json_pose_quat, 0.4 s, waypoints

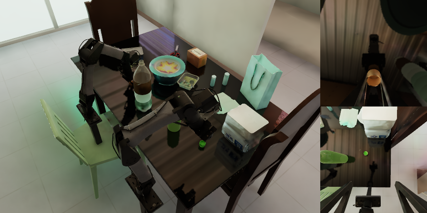R 278 -355 308, 47 -1 -88, 1 -100 2, 92. L 360 389 21, 16 3 -99, 22 -98 0, 29. Camera -199 -711 1038, 41 56 -72, 80 -60 0
{"right": {"position": [0.278, -0.355, 0.308], "rotation": [0.007, 0.970, 0.005, 0.245], "gripper": 0.092}, "left": {"position": [0.360, 0.389, 0.021], "rotation": [0.008, -0.991, -0.110, -0.082], "gripper": 0.029}}

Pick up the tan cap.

{"left": {"position": [0.346, 0.361, 0.101], "rotation": [-0.036, -0.983, -0.111, -0.139], "gripper": 0.015}}
